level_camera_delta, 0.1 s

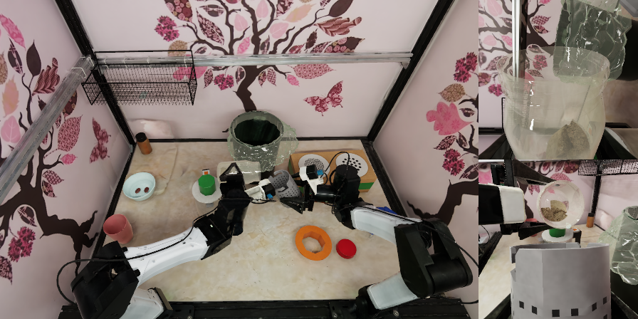R 139 685 454, -97 9 20, 20 2 98, 76. L -16 633 475, 5 11 99, 17 98 -12, 74. Camera 905, -1 76 65, 100 1 0

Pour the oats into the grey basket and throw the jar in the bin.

R500500500500500500459 L514486498503503497459
